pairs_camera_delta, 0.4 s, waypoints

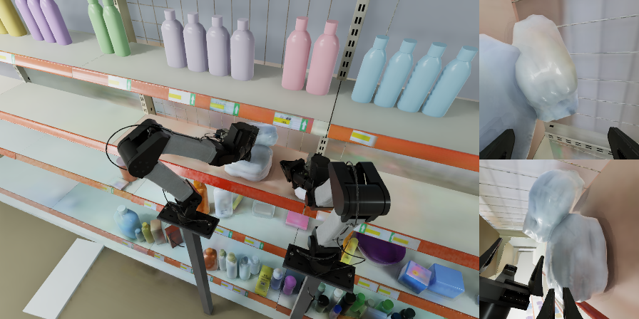R 161 17 990, -50 -42 76, 28 75 60, 9. L 44 -82 1034, 35 -34 87, 24 -87 -44, 90. Camera 811, 0 -72 -69

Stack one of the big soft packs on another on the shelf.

R: position x=-1 y=-14 z=+10 rotation rx=-3.7 ry=-6.4 rz=+6.6 grip=-9 | L: position x=+4 y=-7 z=-2 rotation rx=-0.8 ry=-1.6 rz=-7.9 grip=+1
